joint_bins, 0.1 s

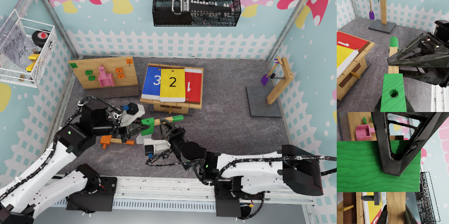R joints 78 69 29 39 45 -79, 188 13 254, 83 56 -3, 12 -13 98, 18. L joints -34 46 43 -25 35 14, 173 73 263, 28 -88 -39, -94 -33 5, 20. Camera -139 -19 922, 48 2 -87, 4 -100 0

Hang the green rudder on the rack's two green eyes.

128 128 128 129 126 128 0 128 128 129 128 128 128 0
